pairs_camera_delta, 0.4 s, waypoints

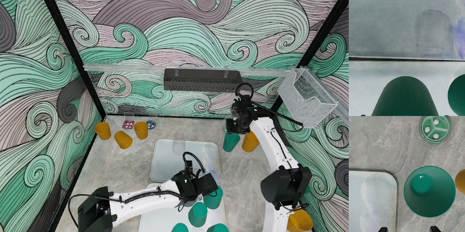R 291 72 830, -1 32 95, 100 2 0, 37. L 58 313 712, 7 28 96, 100 2 -7, 64. Camera 852, 1 -69 -72

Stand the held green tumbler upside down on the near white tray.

R: position x=+2 y=+19 z=+15 rotation rx=-4.9 ry=+1.3 rz=-3.3 grip=-1 | L: position x=-14 y=+5 z=+5 rotation rx=+0.3 ry=-3.3 rz=+1.7 grip=-40
